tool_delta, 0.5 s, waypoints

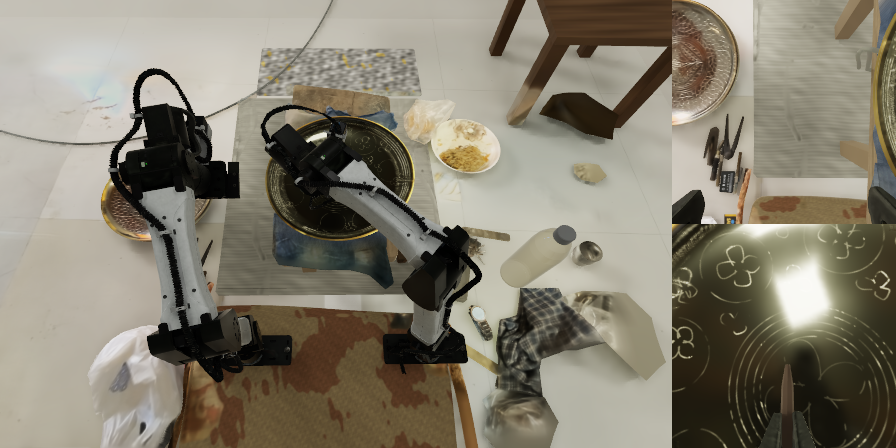R -8 680 474, 12 80 59, 95 7 -30, 7. L -242 628 418, 0 87 48, 100 -1 3, 94. Camera 1016, 1 89 46, 100 -1 0

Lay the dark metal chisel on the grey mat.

R525503472501506502493
